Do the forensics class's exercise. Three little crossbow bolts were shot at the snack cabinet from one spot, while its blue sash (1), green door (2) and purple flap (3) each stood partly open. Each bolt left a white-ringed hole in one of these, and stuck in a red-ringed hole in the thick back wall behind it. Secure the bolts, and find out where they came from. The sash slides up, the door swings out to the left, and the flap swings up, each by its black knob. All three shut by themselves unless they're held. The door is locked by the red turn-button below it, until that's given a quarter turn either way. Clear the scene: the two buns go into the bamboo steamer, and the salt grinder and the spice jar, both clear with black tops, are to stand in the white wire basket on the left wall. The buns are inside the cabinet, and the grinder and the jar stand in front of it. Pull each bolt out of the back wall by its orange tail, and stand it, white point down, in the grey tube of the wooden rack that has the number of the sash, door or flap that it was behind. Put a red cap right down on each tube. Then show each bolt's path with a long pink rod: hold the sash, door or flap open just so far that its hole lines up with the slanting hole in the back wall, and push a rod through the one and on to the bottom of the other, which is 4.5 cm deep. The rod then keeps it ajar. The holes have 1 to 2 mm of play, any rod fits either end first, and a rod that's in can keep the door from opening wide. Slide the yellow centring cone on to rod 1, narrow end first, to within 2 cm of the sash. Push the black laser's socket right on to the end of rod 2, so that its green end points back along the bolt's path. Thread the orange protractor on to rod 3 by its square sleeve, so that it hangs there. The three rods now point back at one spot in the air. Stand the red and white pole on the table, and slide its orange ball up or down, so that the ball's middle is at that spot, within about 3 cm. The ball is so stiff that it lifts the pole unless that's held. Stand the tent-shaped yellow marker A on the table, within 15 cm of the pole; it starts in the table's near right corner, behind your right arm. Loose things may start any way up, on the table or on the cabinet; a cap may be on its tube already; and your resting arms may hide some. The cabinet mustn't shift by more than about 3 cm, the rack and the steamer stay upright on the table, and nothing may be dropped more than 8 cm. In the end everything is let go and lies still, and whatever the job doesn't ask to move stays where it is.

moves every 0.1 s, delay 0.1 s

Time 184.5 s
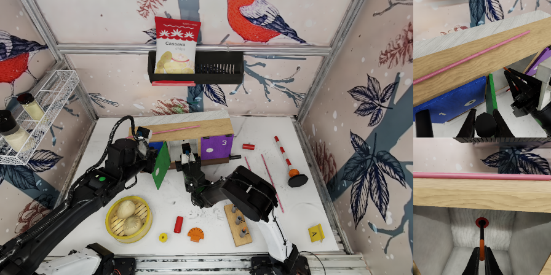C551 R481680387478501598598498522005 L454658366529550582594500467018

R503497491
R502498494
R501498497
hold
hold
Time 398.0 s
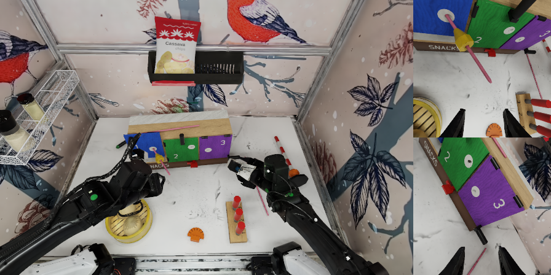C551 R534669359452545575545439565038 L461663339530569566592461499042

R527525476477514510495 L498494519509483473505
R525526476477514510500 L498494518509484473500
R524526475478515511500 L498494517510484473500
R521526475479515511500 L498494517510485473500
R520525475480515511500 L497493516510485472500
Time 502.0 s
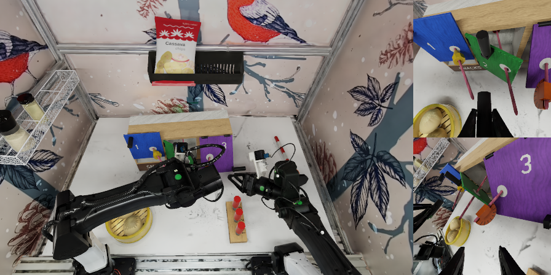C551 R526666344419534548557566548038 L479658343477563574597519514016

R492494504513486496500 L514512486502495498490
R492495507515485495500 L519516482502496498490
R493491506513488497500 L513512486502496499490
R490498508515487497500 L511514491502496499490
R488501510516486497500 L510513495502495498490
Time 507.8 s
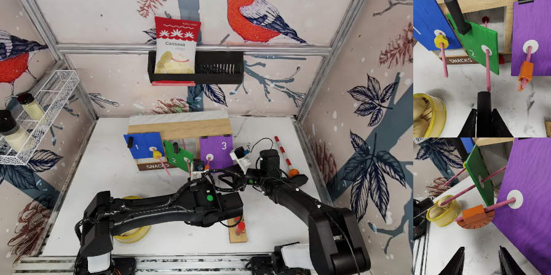C551 R517678353410534527540539583038 L489667337474558577596519519016

L502506496496500499490
L500504497
L499502499
hold
hold
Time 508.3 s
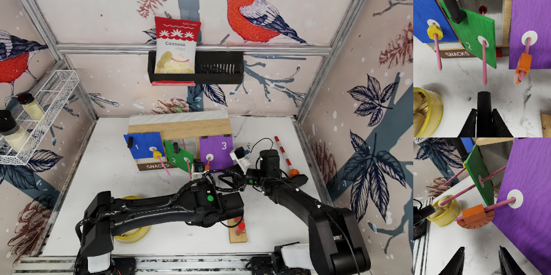C551 R517678353410534527540539583038 L491669336475562574597517518016

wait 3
L498499500
hold
L498499500
hold
L499500501
L500500502
L501501502
L501502503
L500502505
L500502508
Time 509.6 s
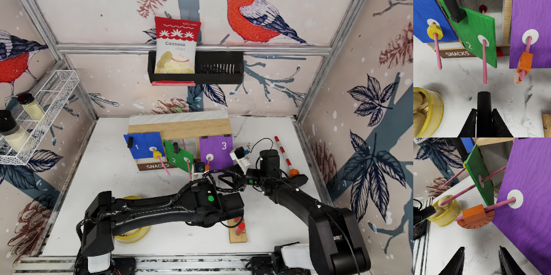C551 R517678353410534527540539583038 L490670335474562574597518518016

L500501508
L501501507
L500501506
L500501505
L500501505
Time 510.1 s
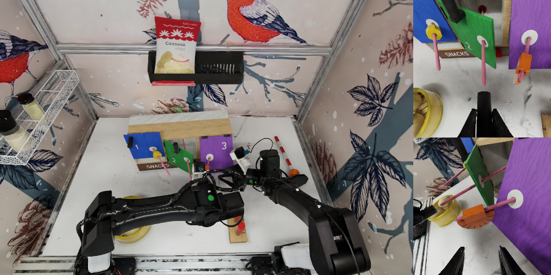C551 R517678353410534527540539583038 L491670336475562574597518518016

L500501505
L499501504
L499501503
hold
hold
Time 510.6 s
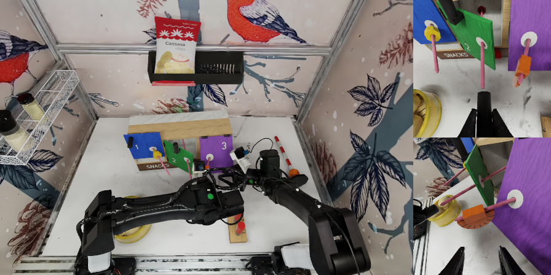C551 R517678353410534527540539583038 L491670337475562574597518518016

hold
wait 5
L499499501
hold
L499499502
L500499503
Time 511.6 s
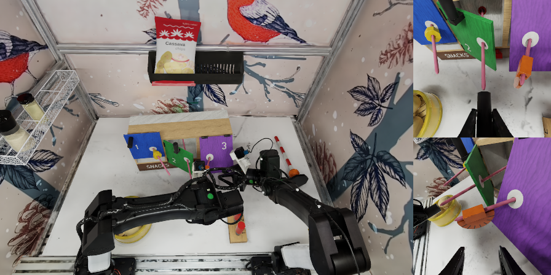C551 R517678353410534527540539583038 L490670338475562575597518518016

L500500504
L500500505
L500500506
L499499506
L499499506
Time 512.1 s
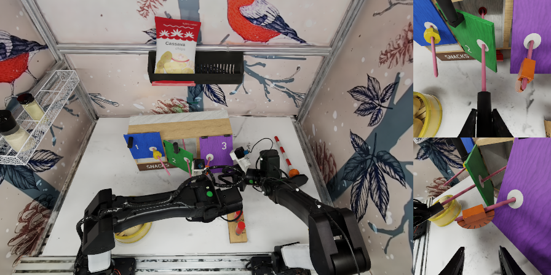C551 R517678353410534527540539583038 L490671339474561574597519518016

L499500505
L498500505
L499499503
hold
L500499498498500498490
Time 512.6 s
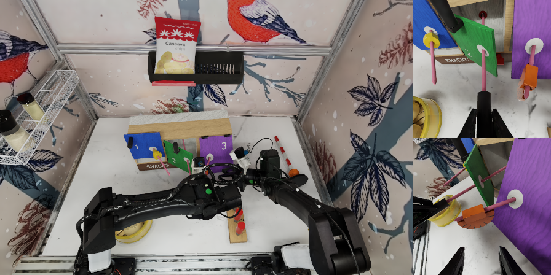C551 R517678353410534527540539583038 L489671342473560576596520518016

L500499497498500498490
L500499497498500498490
L500499497498500498490
L500499498
L500499498
L500499498
hold
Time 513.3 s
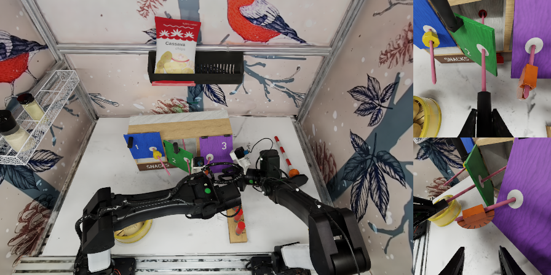C551 R517678353410534527540539583038 L489671342474561575597519518016

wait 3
L498500505
L497501509500499499490
L497502511
L497502511
L498503510
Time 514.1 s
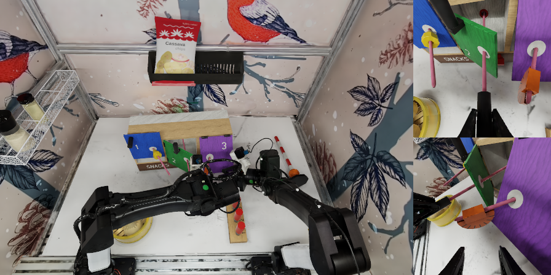C551 R517678353410534527540539583038 L489671344474562574597517519016

L498503510501500500490
L498502511
L498502511
L499502509
L499502506
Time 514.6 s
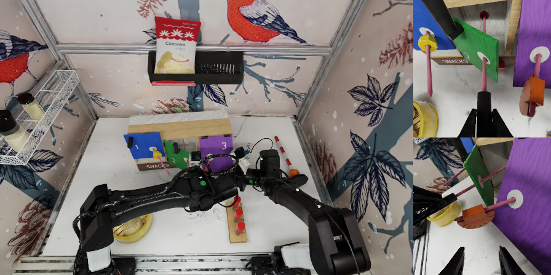C551 R517678353410534527540539583038 L488672347474563574597517519016

L499501505
L499501505
L499501505
L499501505
L498501505
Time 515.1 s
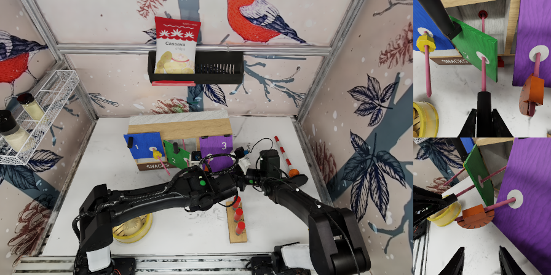C551 R517678353410534527540539583038 L488672347475563573597517518016

L498501505
L498501505
L498501504
L498501504
L498501504
L498501504
L498501504
L498501502
L499501501
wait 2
L499501501501499501520
L499501501501499501520
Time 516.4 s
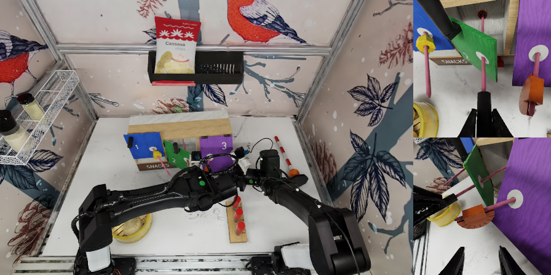C551 R517678353410534527540539583038 L488672347475563574597517518017

L499501501501499501517
L503501496
L506502494
L506502494
L504502495
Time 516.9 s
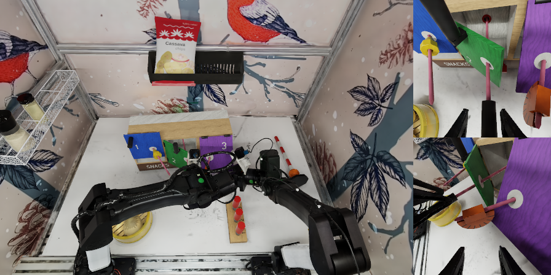C551 R517678353410534527540539583038 L487672349474562574596517520035

L502501497
hold
hold
L502487498
L505475497
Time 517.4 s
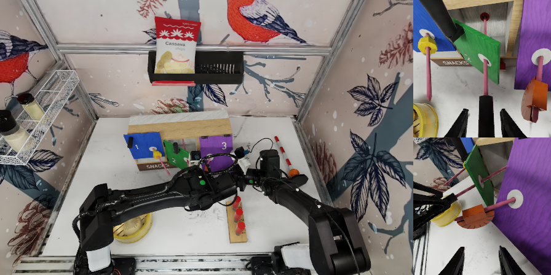C551 R517678353410534527540539583038 L487672348474562574596517520035

L509462493498503498500
L509457488496506497500
L503470488495506499500
L501476482490511499500
L502477476487516498500
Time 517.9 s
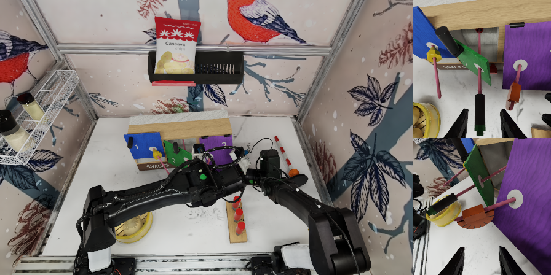C551 R517678353410534527540539583038 L491660346478563575598515516035

L504471472485521495500
L505465470485523492500
L504468473485525492500
L504475475485526494500
L505482477485528495500
